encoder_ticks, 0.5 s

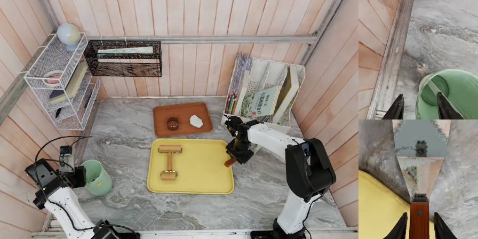R joints 20 105 71 -54 4 69, 319 -201 51, 6 -6 -100, -75 -67 -1, 35. L joints 48 54 39 -39 26 31, 221 442 150, 67 10 -73, 14 -99 -1, 44. Camera -120 62 880, 63 -1 -78, -1 -100 0
2276,3242,2857,1439,2098,2829,35,2594,2660,2494,1601,2339,2405,44

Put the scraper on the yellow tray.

2276,3238,2866,1427,2098,2830,0,2598,2660,2505,1586,2343,2411,45
